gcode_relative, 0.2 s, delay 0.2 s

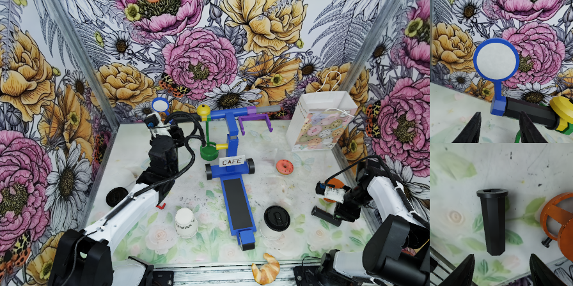R 202 -396 82, 6 5 -100, 86 -52 3, 62. L 424 215 322, 99 10 -1, 10 -93 35, 44. Camera -109 72 860, 64 -2 -77, -3 -100 0

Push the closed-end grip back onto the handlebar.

T1 G91 G1 X0.4 Y0.3 Z0.3 A-0.2 B0.0 C-0.1 S62.9
T2 G91 G1 X0.0 Y0.0 Z0.0 A0.0 B0.0 C0.0 S44.0
